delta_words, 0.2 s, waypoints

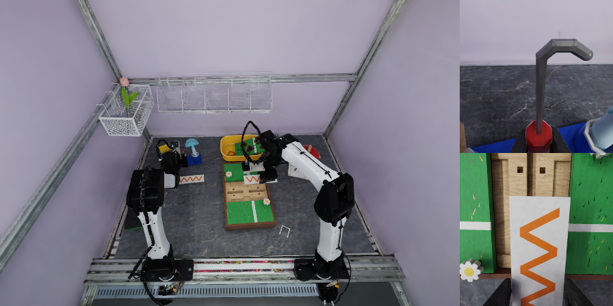R 135 735 461, -26 96 -1, -7 -1 100, 45. L -271 796 659, 2 32 95, 100 -1 -2, 20. Camera 877, -1 77 64, 100 1 0

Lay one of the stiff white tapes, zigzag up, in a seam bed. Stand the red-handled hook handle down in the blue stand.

R right 0 close 11 L close 11
